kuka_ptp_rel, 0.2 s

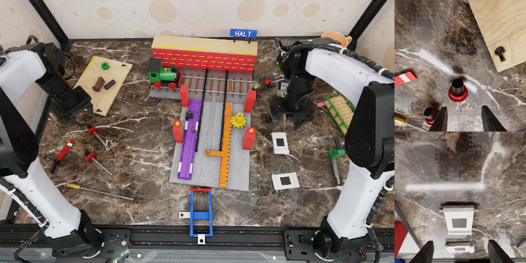R joints 11 118 92 -79 -2 12, 320 -239 66, -29 0 -96, -2 -100 0, 62. L joints 13 116 90 -71 4 -31, 349 373 68, -10 -10 -99, 70 -71 0, 39. Camera -3 5 702, 43 3 -90, 1 -100 -3

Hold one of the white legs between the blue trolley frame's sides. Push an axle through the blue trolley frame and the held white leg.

R: GRIP(62.3)
L: PTP_REL {A1 0.59, A2 0.11, A3 0.00, A4 0.26, A5 0.18, A6 0.31}
L: GRIP(38.8)
